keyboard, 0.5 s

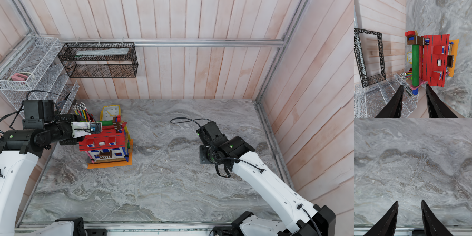R 129 680 375, -1 88 48, 100 0 3, 42. L -343 572 433, 19 69 70, 7 70 -71, 43. Camera 877, 0 77 64, 100 0 0

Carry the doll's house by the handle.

esc
